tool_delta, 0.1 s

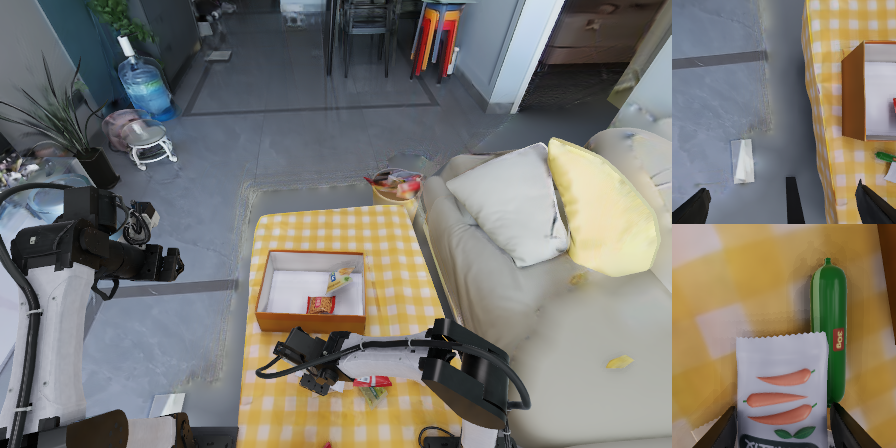R -50 835 280, -19 94 27, 34 -20 92, 57. L -369 542 383, 2 87 48, 100 -1 -2, 92. Camera 859, 0 73 68, 100 0 0

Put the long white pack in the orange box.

R508503491500503501498 L500500500
